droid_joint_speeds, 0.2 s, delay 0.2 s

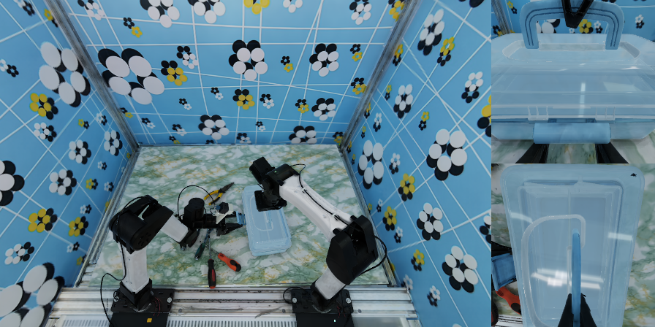R joints 34 94 83 -69 4 25, 282 -127 164, 18 4 -98, 15 -99 -1, 5. L joints -33 113 32 63 47 13, 267 -18 78, 13 -97 -21, -99 -14 3, 45. Camera -114 -53 901, 63 1 -77, 1 -100 -1

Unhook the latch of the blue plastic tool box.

[-0.45, -0.11, -0.02, -0.07, -0.19, -0.45, 1.00, 0.00, -0.02, 0.00, -0.04, 0.02, 0.03, 0.64]
